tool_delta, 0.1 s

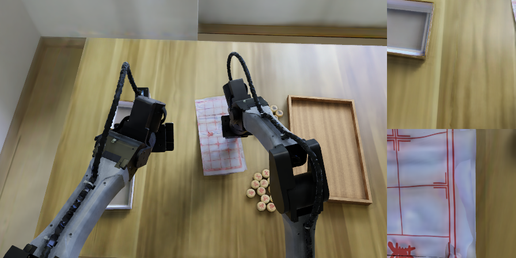R 137 920 523, 2 95 31, 100 -4 6, 8. L -113 734 414, -2 77 63, 100 0 2, 93. Camera 959, 0 87 50, 100 0 0

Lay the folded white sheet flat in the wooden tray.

R521499475501508502492 L500500500500500500501
